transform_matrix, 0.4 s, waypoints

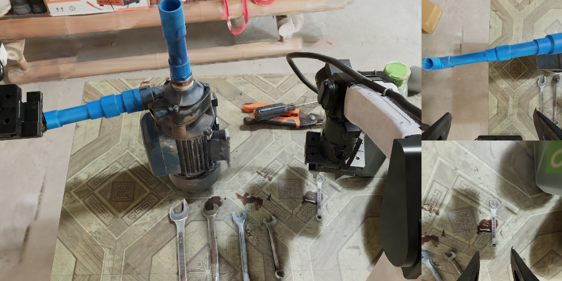R 301 -243 85, 7 -7 -100, -22 -97 5, 34. L 273 274 296, 43 -2 -90, 1 -100 3, 92. Camera -135 6 774, 61 -4 -79, -6 -100 0
right matrix: 0.973 -0.218 0.072 0.301 -0.214 -0.975 -0.068 -0.243 0.085 0.050 -0.995 0.085; gripper: 0.034
left matrix: 0.901 0.014 0.434 0.273 0.025 -1.000 -0.018 0.274 0.433 0.027 -0.901 0.296; gripper: 0.092

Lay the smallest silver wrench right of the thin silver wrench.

right matrix: 0.976 -0.213 0.046 0.295 -0.210 -0.976 -0.059 -0.244 0.058 0.048 -0.997 0.006
left matrix: 0.901 0.014 0.435 0.274 0.024 -1.000 -0.018 0.274 0.434 0.027 -0.900 0.296
